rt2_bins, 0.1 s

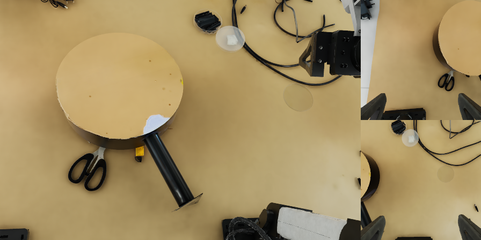R 277 -355 319, 46 0 -89, -1 -100 0, 94. L 227 265 272, 41 -12 -90, 0 -99 14, 94. Camera -8 -16 712, 39 -15 -91, -5 -99 14

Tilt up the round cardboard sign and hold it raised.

0 128 128 128 128 128 128 0 123 118 123 123 128 131 14
